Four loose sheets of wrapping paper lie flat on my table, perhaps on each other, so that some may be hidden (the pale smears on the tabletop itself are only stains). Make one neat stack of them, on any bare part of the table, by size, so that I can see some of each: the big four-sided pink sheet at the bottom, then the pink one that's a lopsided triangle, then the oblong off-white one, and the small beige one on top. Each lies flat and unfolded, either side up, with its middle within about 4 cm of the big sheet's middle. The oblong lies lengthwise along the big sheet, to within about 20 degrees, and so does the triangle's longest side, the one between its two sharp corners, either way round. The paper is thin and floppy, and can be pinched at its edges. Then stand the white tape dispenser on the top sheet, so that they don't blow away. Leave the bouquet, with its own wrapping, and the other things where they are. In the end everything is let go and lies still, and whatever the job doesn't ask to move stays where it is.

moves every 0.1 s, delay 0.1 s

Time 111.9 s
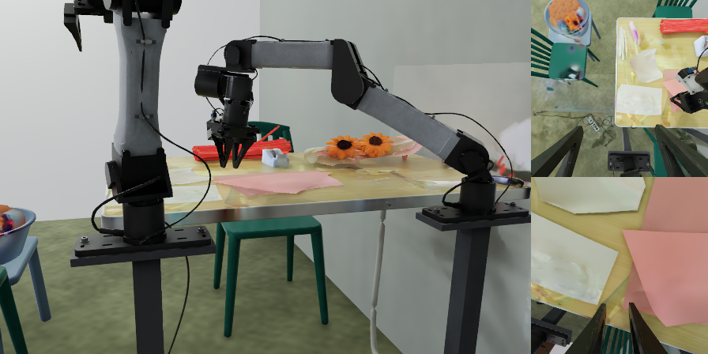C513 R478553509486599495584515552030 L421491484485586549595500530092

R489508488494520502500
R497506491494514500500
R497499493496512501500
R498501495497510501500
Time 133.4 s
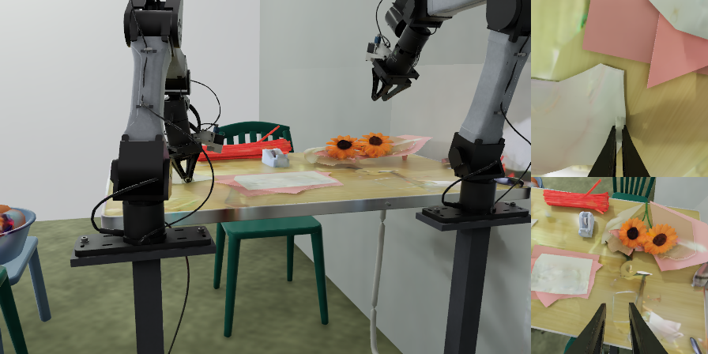C513 R571516545473580553590501544030 L453566524514599507559497419008

L534439531506489500493
L539432537508485500493
L540434533507481500493
L539437530506478500493
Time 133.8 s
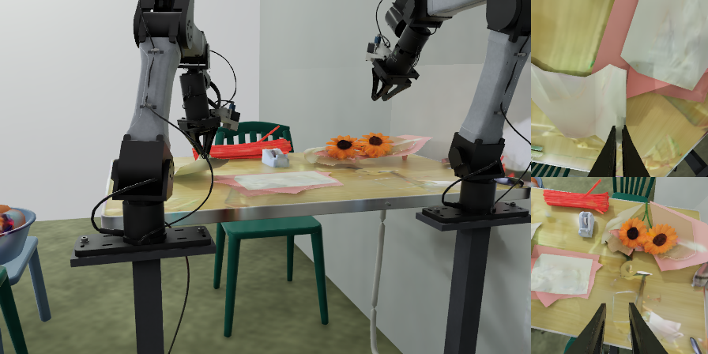C513 R571516545473580553590501544030 L464549528514599506565495424008

L540438528505476501493
L540458526506475501493
L540480525507475500493
L532494517504477500493
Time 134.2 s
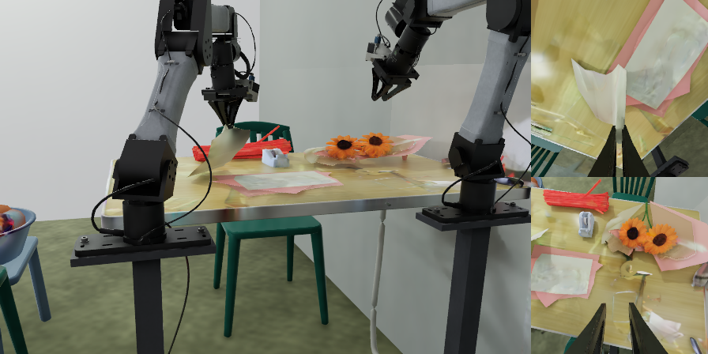C513 R571516545473580553590501544030 L479534535511599509579497438008

L531501512503478500493
L533503510505478500493
L535502509505478500493
L538501503505479500493
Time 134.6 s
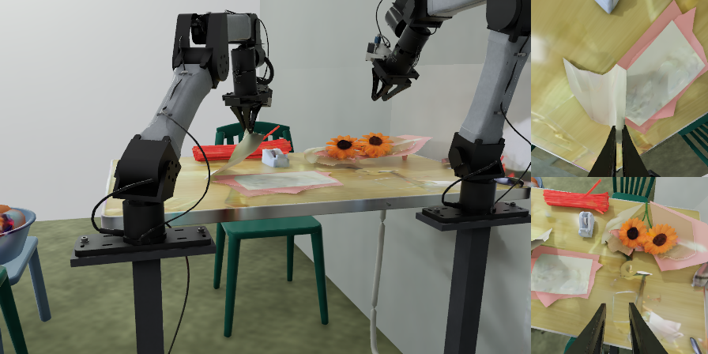C513 R571516545473580553590501544031 L491538537508599510589497455008

L538503499504479501493
L537501496504479501493
L526499499504484500493
L525501499504487500493
